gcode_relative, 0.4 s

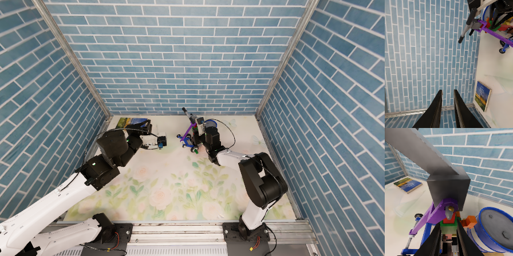R 471 -89 160, 86 43 -29, 45 -89 1, 26. L 339 114 354, 94 -30 -14, -16 -4 -99, 21. Camera -53 -58 801, 64 -1 -77, -1 -100 1

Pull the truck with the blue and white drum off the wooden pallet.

T1 G91 G1 X0.6 Y-0.4 Z0.4 A0.2 B0.1 C-0.4 S0.0
T2 G91 G1 X-0.5 Y0.4 Z-0.5 A0.1 B0.1 C0.0 S20.4
